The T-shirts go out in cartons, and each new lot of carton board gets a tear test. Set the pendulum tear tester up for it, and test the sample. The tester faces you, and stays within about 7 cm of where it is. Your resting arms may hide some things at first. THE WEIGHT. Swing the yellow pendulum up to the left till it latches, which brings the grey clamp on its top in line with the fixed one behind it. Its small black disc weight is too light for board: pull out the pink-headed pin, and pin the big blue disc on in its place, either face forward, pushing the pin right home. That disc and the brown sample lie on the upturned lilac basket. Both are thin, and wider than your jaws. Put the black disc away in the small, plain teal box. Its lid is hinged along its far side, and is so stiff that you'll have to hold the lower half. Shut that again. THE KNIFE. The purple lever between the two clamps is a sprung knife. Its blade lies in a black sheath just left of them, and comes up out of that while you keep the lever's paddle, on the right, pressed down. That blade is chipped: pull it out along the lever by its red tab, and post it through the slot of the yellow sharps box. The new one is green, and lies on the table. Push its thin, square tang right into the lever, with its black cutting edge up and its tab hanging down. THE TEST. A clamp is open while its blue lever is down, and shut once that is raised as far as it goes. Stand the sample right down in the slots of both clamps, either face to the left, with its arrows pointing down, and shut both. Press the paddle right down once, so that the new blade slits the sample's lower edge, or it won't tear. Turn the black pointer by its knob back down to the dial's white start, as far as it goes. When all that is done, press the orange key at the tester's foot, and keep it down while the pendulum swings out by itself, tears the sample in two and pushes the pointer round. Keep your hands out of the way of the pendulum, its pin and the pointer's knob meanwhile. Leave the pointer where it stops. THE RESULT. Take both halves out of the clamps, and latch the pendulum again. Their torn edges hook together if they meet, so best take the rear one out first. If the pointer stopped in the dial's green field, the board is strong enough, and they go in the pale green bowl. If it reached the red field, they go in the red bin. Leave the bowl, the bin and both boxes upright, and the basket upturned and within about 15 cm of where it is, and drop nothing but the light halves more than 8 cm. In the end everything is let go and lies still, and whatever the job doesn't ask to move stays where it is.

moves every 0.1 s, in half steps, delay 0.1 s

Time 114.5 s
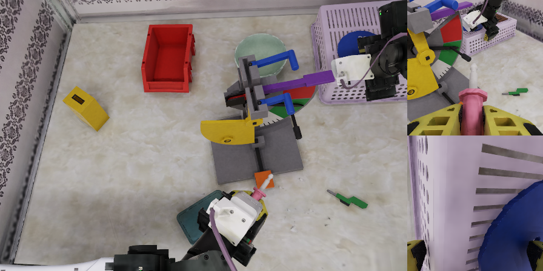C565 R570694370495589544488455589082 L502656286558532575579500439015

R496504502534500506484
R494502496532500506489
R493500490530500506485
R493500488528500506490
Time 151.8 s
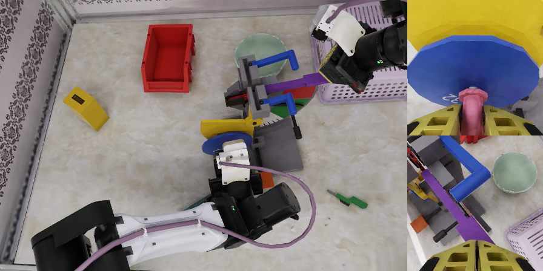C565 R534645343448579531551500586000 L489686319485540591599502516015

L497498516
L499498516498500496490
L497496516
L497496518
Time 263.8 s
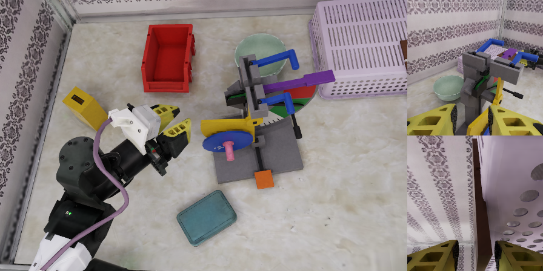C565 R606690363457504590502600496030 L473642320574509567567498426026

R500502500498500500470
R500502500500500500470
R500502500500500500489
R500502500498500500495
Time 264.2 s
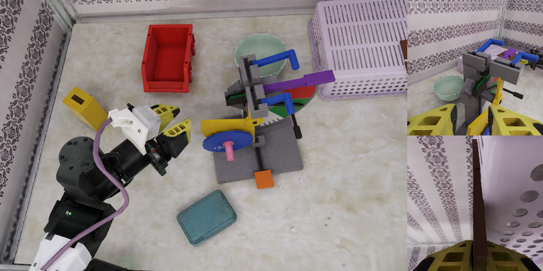C565 R606690363457504590502600496005 L473642320574509567567498426026

R500502500498500500495
R500502500498500500495
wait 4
R495488492492500505495
R491474485488500507495
R483456479486502501495
R474440472490502493495
R456436467492500474495
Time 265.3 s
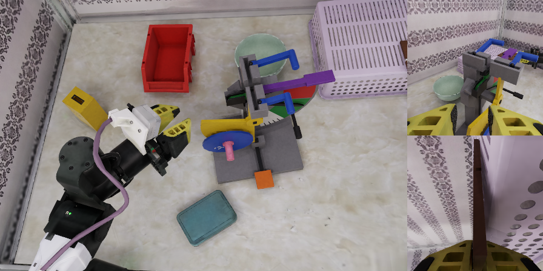C565 R606687362458508590500600491005 L473642320574509567567498426026

R442440466495498458495
R425450461493498450495
R417458455489496447495
R415460449486496445495
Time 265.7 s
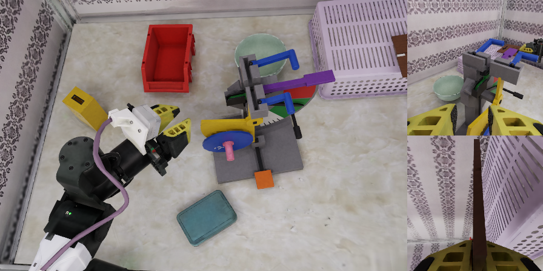C565 R596675358458517589518598490005 L473642320574509567567498426026

R418456447484496443495
R420454445486498443495
R423450449488498443495
R429434455492498440495
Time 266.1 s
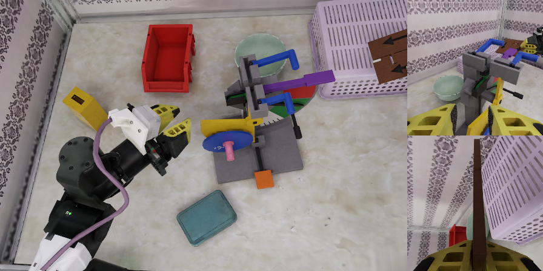C565 R579665351460531586543589487005 L473642320574509567567498426026

R433414462498498438495
R438404464502498438495
R437402462504500438495
R441406460502500438495
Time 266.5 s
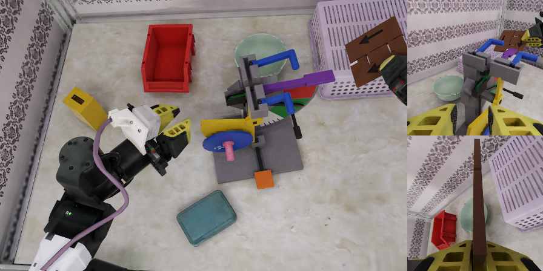C565 R563651346466543584567573490005 L473642320574509567567498426026

R443404460504502438495
R445400459504502438495
R447400461504502440495
R446410465504502440495
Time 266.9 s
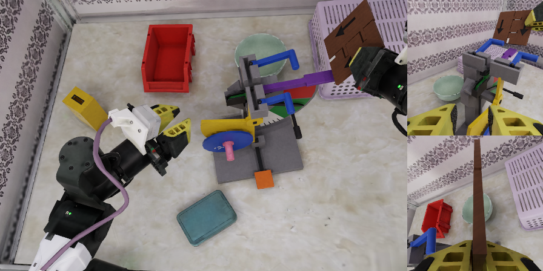C565 R547634341473548583585552497005 L473642320574509567567498426026

R446428469500502438495
R450452473500504442495
R456462477503504448495
R471472482505506456495
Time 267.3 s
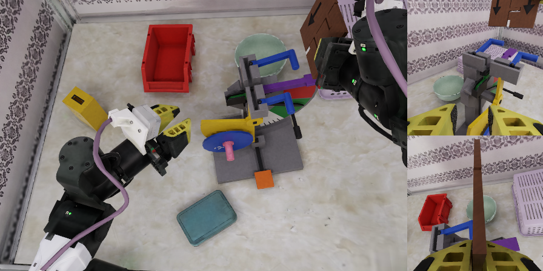C565 R532620336481551584596528504005 L473642320574509567567498426026

R463478486508504463495
R453484489512502469495
R451488491512502475495
R451500493512502475495
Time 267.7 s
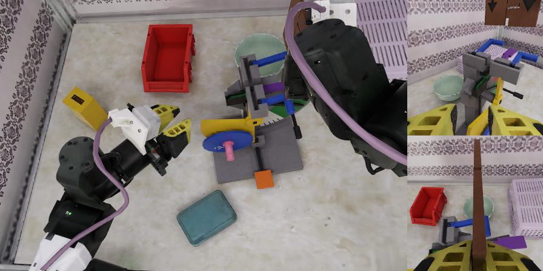C565 R521618333488552585599511508005 L473642320574509567567498426026

R458504495512504475495
R462506494511504477495
R468504496511504481495
R486496501509506487495
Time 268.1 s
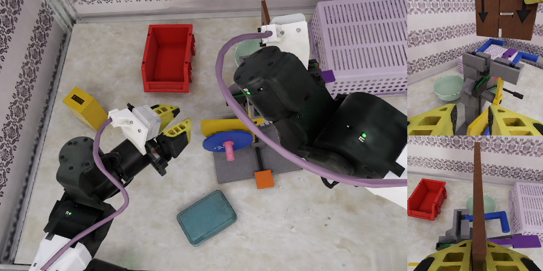C565 R511622331492551586599498511005 L473642320574509567567498426026

R492492503508504495495
R492488503504502502495
R488490501504498504495
R482492499502498506495
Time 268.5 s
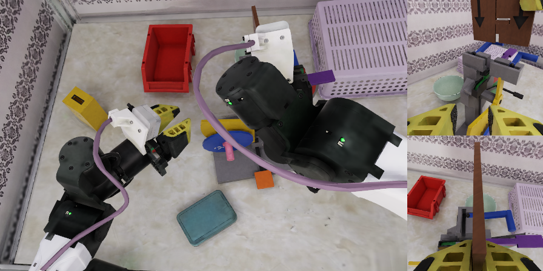C565 R508623330493551586599494511005 L473642320574509567567498426026

R480494499500496506495
R478496499501496508495
R478496499499494508495
R478496497499494510495
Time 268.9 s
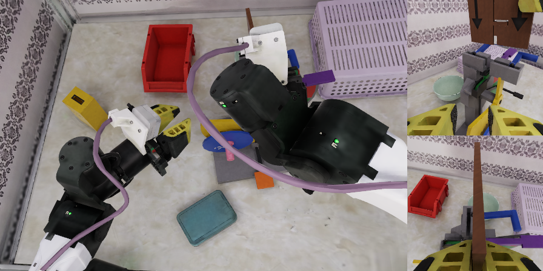C565 R506624330492551586599494513005 L473642320574509567567498426026

R482494499501496508495
R486492501501498508495
R488492503501498508495
R490490503503498508495
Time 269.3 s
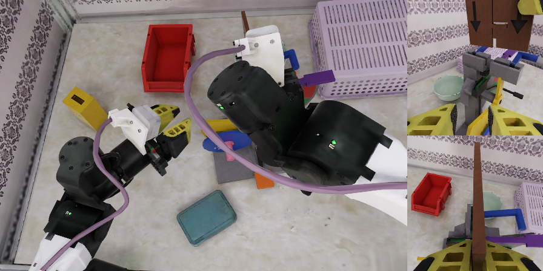C565 R505624329490552585599495515005 L473642320574509567567498426026

R492490503503498508495
R492490503503500508495
R492490503503500508495
R494490502503500508495
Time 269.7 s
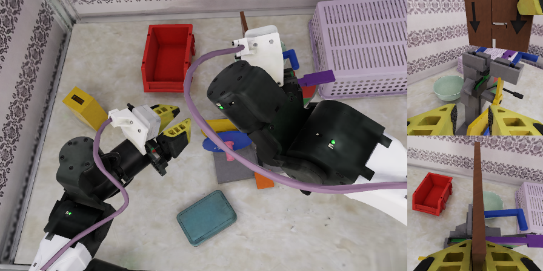C565 R504624329490552585599495515005 L473642320574509567567498426026

R494490502503500508495
R496492502
R498494502
hold
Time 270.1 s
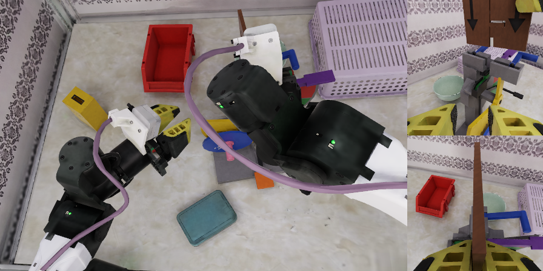C565 R503623330488551585599497515005 L473642320574509567567498426026

hold
hold
hold
hold
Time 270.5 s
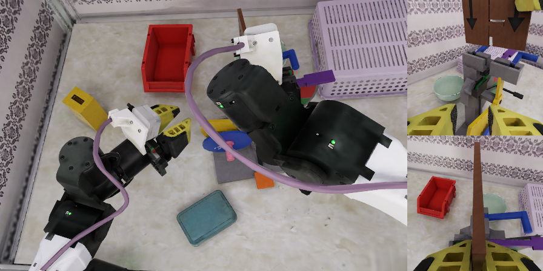C565 R503623330488550585599498515006 L473642320574509567567498426026

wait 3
R504496500504502500495
R508494501510504501495
R508502499508502501495
R512514495506502500495
R514516493
R514512493
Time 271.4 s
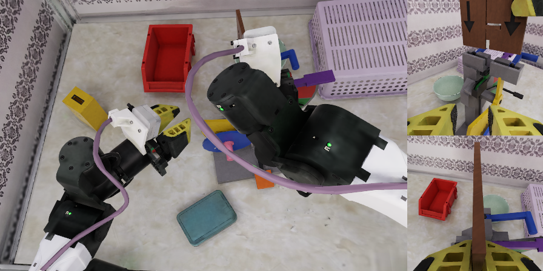C565 R502625330487549586599500515006 L473642320574509567567498426026

R512504493
R513506491502502496495
R515508491502502494495
R517514489499502492495
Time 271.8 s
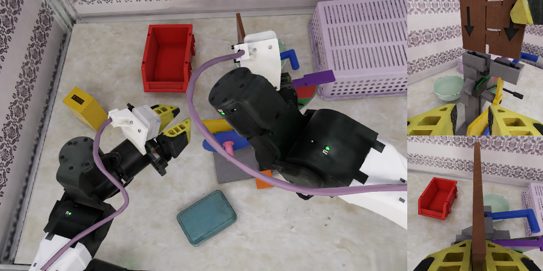C565 R502627330487549586599500515006 L473642320574509567567498426026

R519516489499502492495
R519510489500502494495
R517506491
R517500491
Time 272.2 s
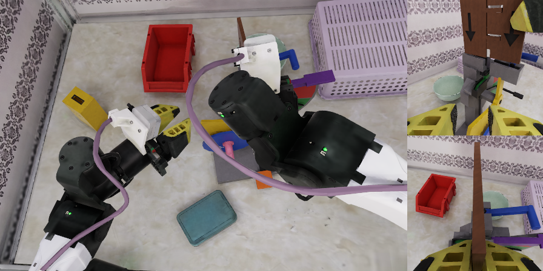C565 R503629330487550586599499515006 L473642320574509567567498426026

R515500491
R515500491
R515502491
R514500493
R510500495
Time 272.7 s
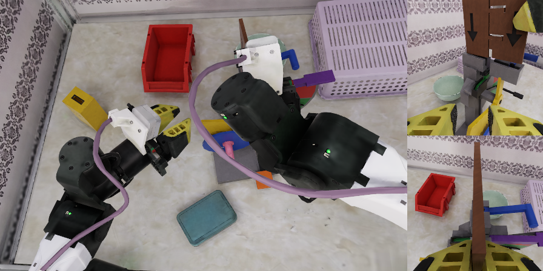C565 R504629329487550586599499515006 L473642320574509567567498426026

R506502500
R504504500
hold
hold
